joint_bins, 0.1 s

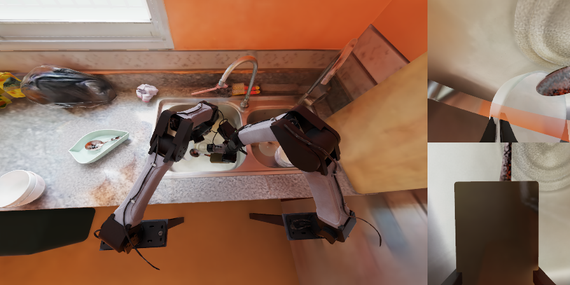R joints 38 140 79 -22 -7 -45, 320 -32 37, 2 17 -98, 99 -13 0, 57. L joints -30 165 132 -80 -28 21, 407 171 68, -7 60 -80, -86 -45 -26, 5. Camera 62 56 741, 44 -4 -90, -4 -100 2

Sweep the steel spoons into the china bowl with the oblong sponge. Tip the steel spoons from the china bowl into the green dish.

128 128 128 128 128 128 45 129 123 120 135 136 133 0
